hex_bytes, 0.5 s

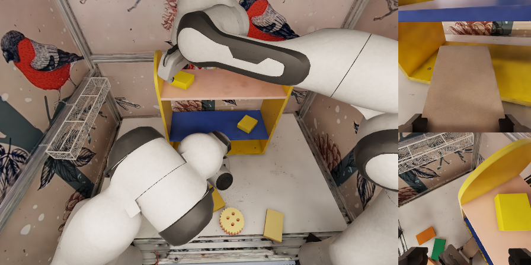R -71 352 552, -30 94 16, 49 0 87, 77. L 7 823 509, -27 65 71, 95 8 29, 57. Camera 894, -1 77 64, 100 1 0

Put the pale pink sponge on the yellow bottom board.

8008008008008008000058F27088827E48E47334F4
